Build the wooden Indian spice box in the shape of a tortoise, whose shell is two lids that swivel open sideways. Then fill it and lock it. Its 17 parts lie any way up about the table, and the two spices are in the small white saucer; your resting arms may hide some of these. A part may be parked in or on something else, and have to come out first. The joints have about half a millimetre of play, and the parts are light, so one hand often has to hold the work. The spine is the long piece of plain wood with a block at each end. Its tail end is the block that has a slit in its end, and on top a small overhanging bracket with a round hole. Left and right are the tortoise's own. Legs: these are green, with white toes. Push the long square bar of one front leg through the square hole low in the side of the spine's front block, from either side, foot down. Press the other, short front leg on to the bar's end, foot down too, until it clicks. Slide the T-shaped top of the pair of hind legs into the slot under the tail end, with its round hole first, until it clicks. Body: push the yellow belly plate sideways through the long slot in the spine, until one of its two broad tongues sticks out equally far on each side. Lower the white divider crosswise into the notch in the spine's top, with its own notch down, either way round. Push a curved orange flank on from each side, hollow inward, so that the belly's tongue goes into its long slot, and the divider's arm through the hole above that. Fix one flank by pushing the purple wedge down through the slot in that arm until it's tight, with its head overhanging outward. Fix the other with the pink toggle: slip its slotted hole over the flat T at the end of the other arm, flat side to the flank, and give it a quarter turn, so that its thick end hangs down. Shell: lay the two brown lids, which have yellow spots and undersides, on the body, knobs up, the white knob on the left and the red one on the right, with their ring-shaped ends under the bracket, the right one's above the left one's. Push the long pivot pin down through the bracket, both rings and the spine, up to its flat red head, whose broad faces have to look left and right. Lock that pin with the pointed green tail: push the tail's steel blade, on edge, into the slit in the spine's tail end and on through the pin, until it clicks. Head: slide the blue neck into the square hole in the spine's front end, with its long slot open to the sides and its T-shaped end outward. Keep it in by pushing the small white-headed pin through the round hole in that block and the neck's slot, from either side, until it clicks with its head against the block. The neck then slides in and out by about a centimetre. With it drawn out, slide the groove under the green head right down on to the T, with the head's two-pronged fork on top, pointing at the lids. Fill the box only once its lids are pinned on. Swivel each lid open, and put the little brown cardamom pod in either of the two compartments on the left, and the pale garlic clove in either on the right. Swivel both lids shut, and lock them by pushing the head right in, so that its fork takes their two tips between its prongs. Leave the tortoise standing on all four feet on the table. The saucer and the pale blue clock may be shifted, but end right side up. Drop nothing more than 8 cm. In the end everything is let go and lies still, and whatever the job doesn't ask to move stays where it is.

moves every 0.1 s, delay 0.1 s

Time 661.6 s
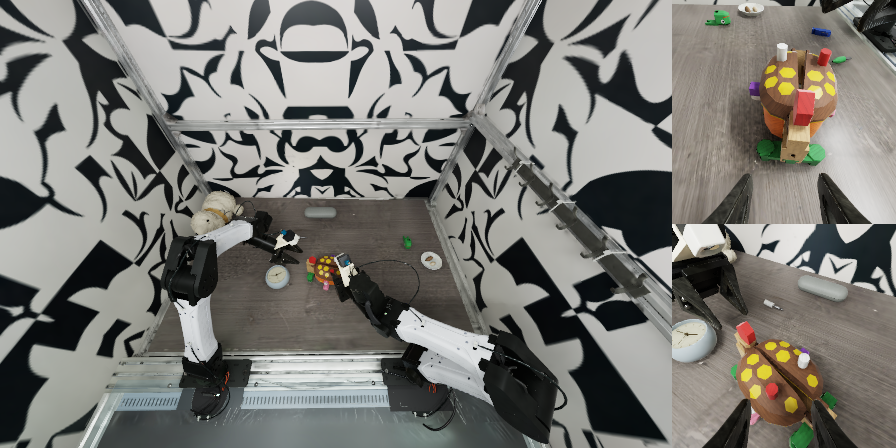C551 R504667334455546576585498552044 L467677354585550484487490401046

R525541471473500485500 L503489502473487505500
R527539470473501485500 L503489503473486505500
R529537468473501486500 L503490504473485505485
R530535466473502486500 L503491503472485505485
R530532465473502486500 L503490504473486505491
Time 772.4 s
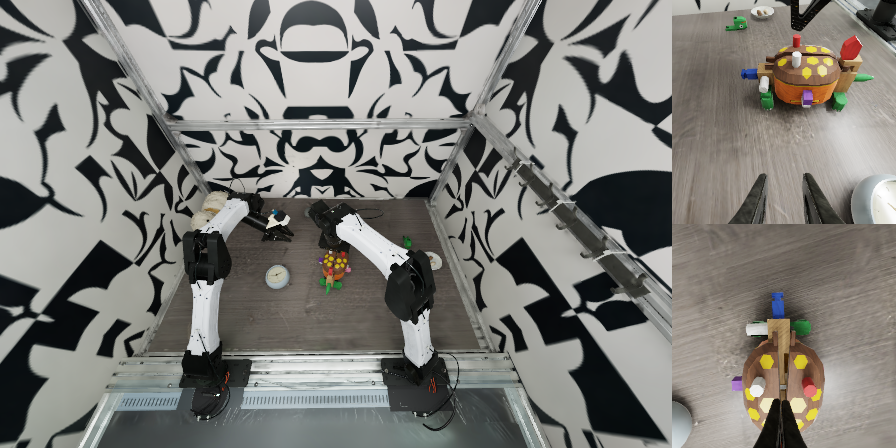C551 R502667358507596528597501475000 L457671371584552482479499402024

R498513498496497500500 L500503501
R498512498496497500500 L500503501
R499512498496498500500 L500502501
R499509499497499500500 L500502501
R500505499 L500502501
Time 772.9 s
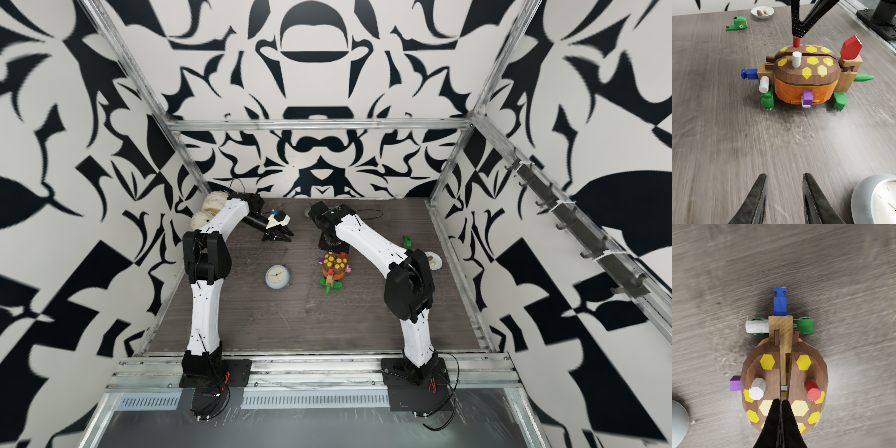C551 R502670357506597525597500477000 L457671371584552482479499402024

L500502501
hold
hold
hold
hold
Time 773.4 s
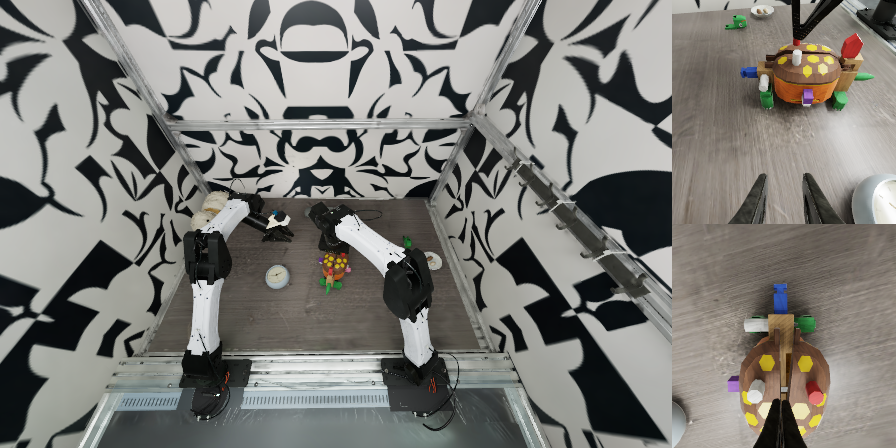C551 R502670357506597524597500477000 L457672371584551481479498402024

R501505500
R502510501
R502515501
R501514503501499501500
R499507504
R498500504
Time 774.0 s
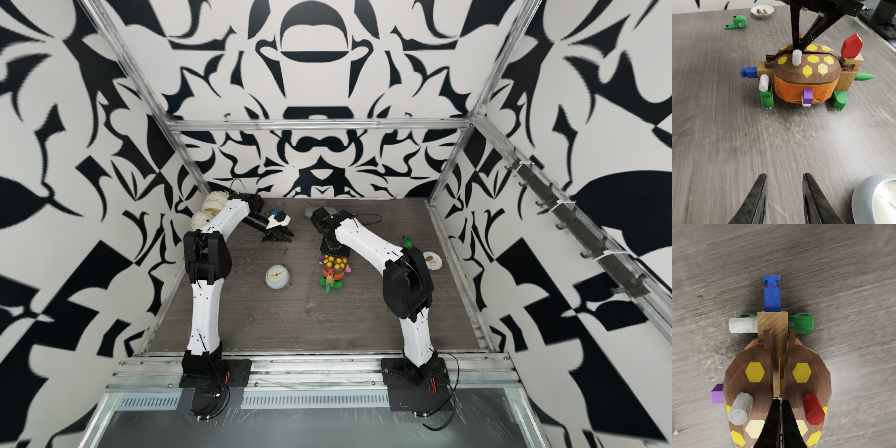C551 R503676356507597523597498477000 L457672371584551481479499402024

R498498504
R499498503
R498498501501500501519
R497499499501500501519
R498499497501500500530
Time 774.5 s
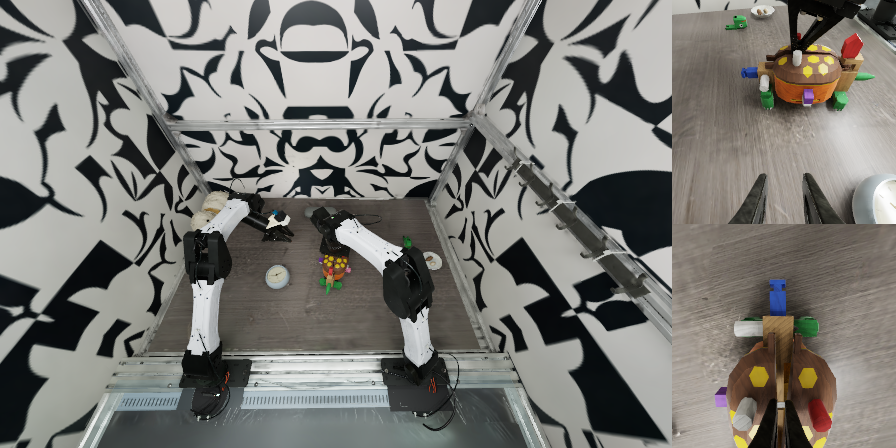C551 R502676357506597524598500478011 L457671371584552482479499402024

R498498496500500500517
R499499494500500500525
R499498493500500499517
R499498491500500499523
R499498490500501499515
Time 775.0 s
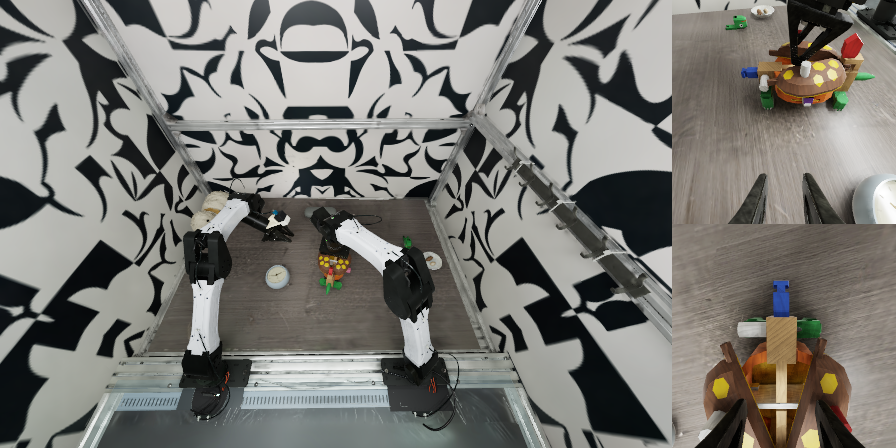C551 R502676357505597525598501478053 L457671371584552482479499402024

R499499489499501499522
R500499487499501499515
R500499486499501499520
R501499487499502499513
R500499488498502499507
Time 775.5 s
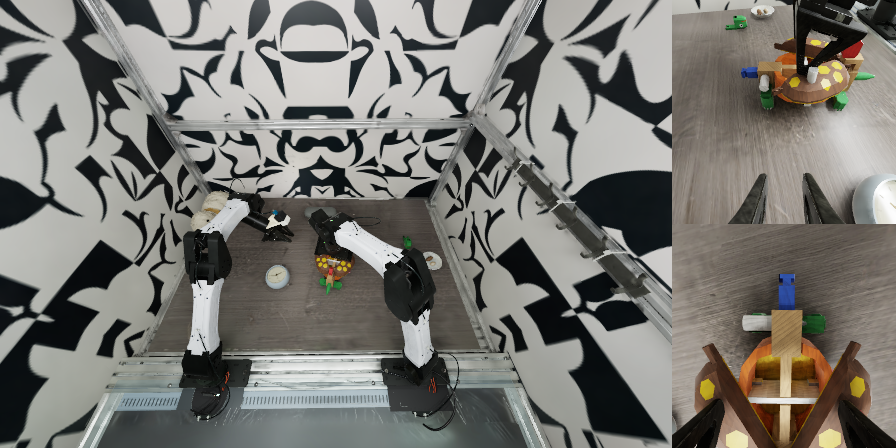C551 R500676356504596526598501479090 L457671371584552482479499402024

R501498491
R501498491
R501498491
R502490493498502499479
R503482496499502499479
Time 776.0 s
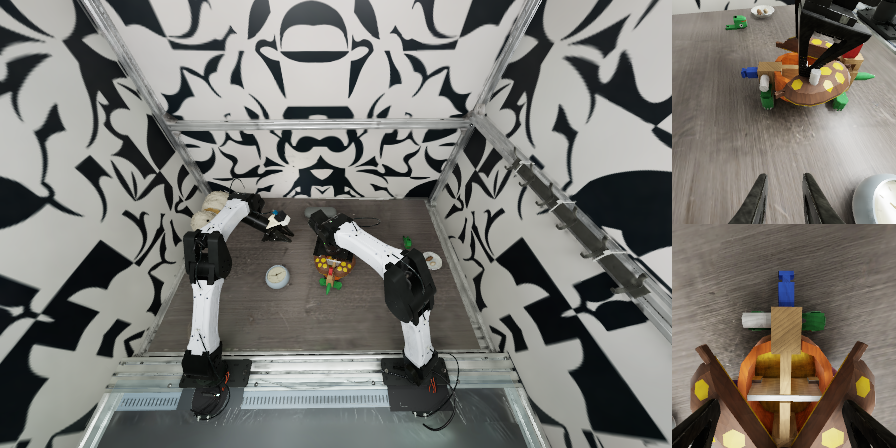C551 R501676355505596526598501479085 L457671371584552482479499402024

R503475498499501500488
R500470503
R500477503
R501486502
R501494501
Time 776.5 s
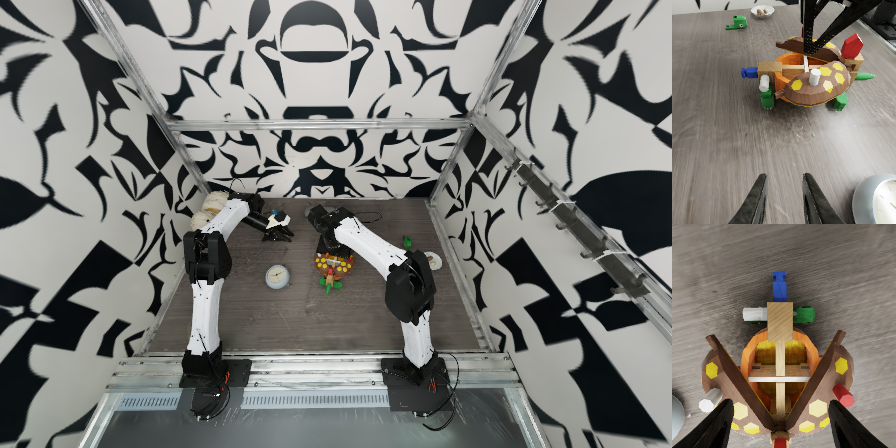C551 R502670354506597523597499478069 L457671371584552482479499402024

R500494503
R499494504
R498494504
R498496503
R499498502
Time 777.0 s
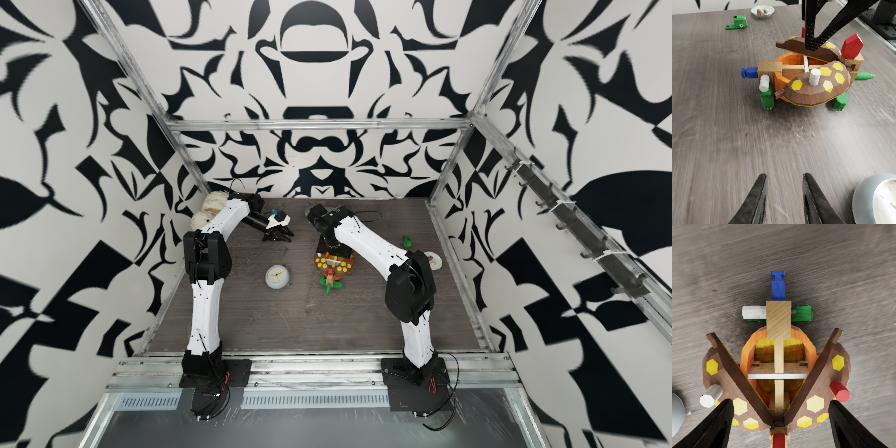C551 R501669354506597524597500478069 L457671371584552482479499402024

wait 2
R508497507501503500500
R517495512501506500500
R529498518500510500500
R538504521500512499500
R538508519499512499500
